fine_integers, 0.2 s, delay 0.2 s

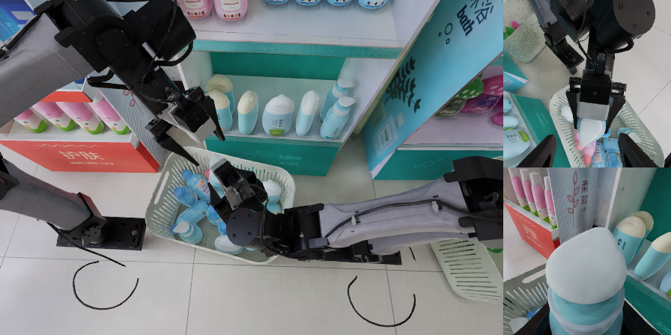R 103 8 357, 73 60 -32, 65 -76 6, 56. L 114 26 485, -43 -59 -68, -76 65 -9, 60. Camera -99 -64 905, 39 2 -92, 5 -100 0
10347,795,35748,-21381,-8484,-15666,5576,11354,2569,48453,9566,-21837,5239,6018

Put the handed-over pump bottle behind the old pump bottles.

13188,-313,39039,-20391,-7236,-17149,1552,11791,6412,47485,13654,-19237,6843,6108
